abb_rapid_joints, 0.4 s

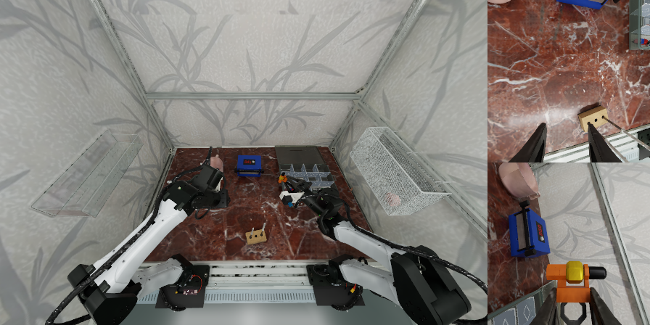R joints 18 70 21 45 -20 -73, 332 -136 210, 79 61 -5, 23 -22 95, 29. L joints -33 69 69 -61 4 -32, 237 141 209, 36 -31 -88, -7 -95 30, 39. Camera -45 55 798, 63 1 -77, 0 -100 -1
T_ROB_R: MoveAbsJ [18.3,69.9,21.5,45.0,-19.6,-72.9], vmax, fine, tool0;
T_ROB_R: g_MoveTo 28.6;
T_ROB_L: MoveAbsJ [-32.5,69.2,69.1,-61.3,3.8,-32.3], vmax, fine, tool0;
T_ROB_L: g_MoveTo 39.3;

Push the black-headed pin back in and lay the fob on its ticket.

T_ROB_R: MoveAbsJ [19.7,72.5,43.5,-3.3,1.0,-43.1], vmax, fine, tool0;
T_ROB_R: g_MoveTo 0.0;
T_ROB_L: MoveAbsJ [-18.8,46.0,50.1,-45.1,8.6,6.8], vmax, fine, tool0;
T_ROB_L: g_MoveTo 40.3;
